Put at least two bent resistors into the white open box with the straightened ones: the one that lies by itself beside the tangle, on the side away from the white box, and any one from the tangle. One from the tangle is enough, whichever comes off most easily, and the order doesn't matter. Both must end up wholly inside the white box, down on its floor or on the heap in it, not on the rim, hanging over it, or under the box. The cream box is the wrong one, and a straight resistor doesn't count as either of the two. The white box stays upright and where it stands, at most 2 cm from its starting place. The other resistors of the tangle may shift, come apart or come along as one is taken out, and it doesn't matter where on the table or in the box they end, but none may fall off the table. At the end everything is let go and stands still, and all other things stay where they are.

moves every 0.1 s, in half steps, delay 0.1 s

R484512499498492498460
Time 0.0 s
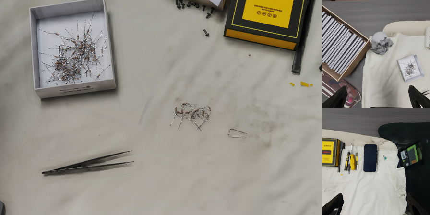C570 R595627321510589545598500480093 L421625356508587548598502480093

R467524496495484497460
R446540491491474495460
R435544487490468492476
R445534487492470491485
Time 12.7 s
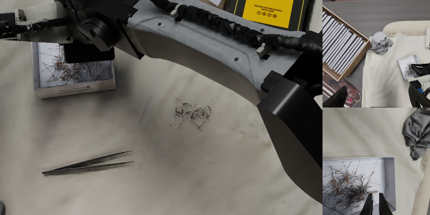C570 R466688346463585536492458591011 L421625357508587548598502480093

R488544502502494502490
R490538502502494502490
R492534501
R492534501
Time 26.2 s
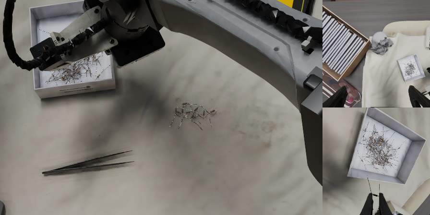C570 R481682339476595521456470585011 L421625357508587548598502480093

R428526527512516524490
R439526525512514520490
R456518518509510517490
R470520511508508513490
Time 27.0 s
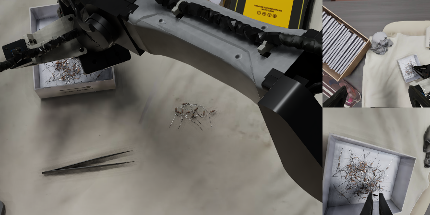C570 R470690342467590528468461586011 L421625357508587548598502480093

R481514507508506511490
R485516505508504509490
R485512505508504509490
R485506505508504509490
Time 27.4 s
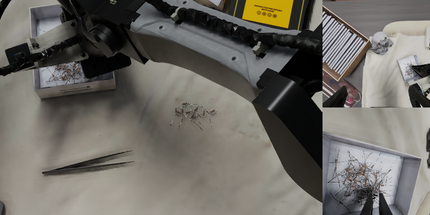C570 R470693343466589530470460586011 L421625357508587548598502480093

R485502505507502507490
R485496505505502505490
R487494504505502505490
R486496502505502505490
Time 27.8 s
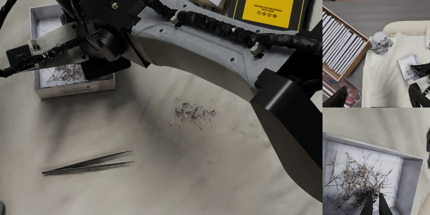C570 R470695343465588531471458586011 L421625357508587548598502480093

R486496502505502505490
R488496502
R494500501
hold
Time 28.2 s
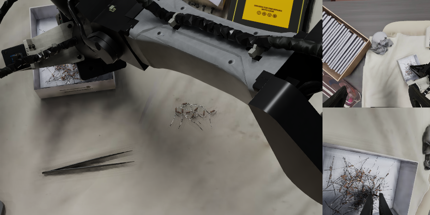C570 R468694343463587533472456585011 L421625357508587548598502480093

hold
hold
hold
hold
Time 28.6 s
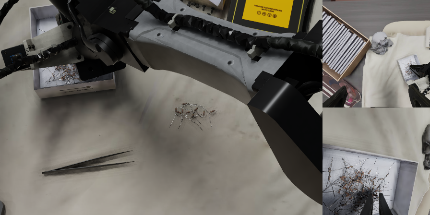C570 R468694343463587533473456585011 L421625357508587548598502480093

R502496500500500498520
R502492500500500498520
R502478500500500498517
R502464500
R502436498
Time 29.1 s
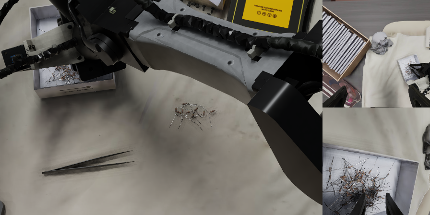C570 R468694343463587533472456586030 L421625357508587548598502480093

R498410500
R507386493
R518370485
R532376472
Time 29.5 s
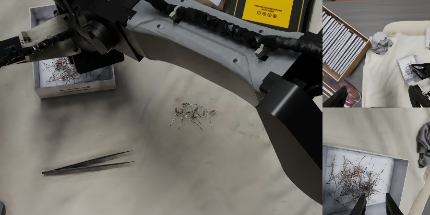C570 R468688343465588532472458586030 L421625357508587548598502480093

R539388467
R532422474
R525458479
R514480487
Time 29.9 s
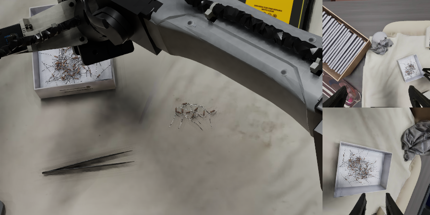C570 R472674340463586534473455585030 L421625357508587548598502480093

R512488490
R509484492
R509484494
R507482495
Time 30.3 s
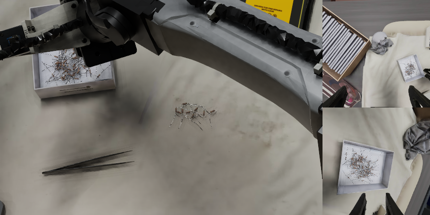C570 R473674339464587533472456586030 L421625357508587548598502480093

R504480497
R502482498
R500488500
R498496502
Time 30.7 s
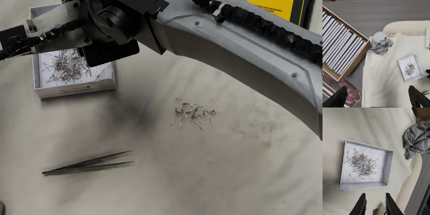C570 R474672338464587533472456586030 L421625357508587548598502480093

hold
hold
hold
hold
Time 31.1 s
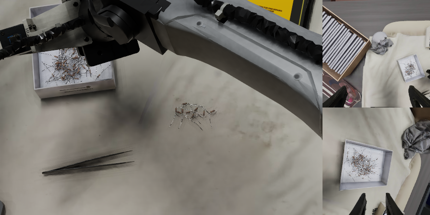C570 R474672338464587533472456586030 L421625357508587548598502480093

hold
hold
hold
hold
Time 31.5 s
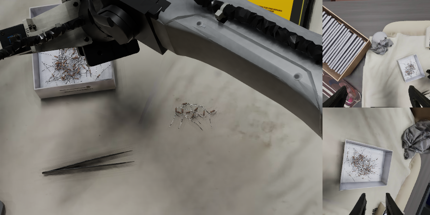C570 R474672338464587533472456586030 L421625357508587548598502480093

hold
hold
hold
hold
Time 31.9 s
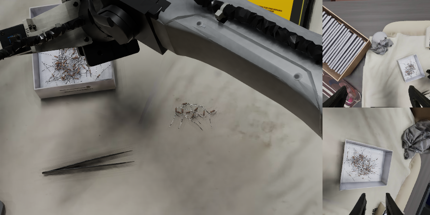C570 R474672338464587533472456585030 L421625357508587548598502480093

done
